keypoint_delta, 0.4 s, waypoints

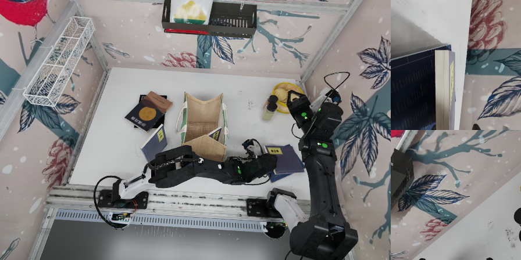R 377 583 476, -7 20 98, 64 76 -11, 44. L 344 796 314, 76 41 50, 43 -90 9, 25. Camera 889, 2 87 49, 100 -3 0

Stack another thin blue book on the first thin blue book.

R499503501502502500502502499 L503540504491536501448554494
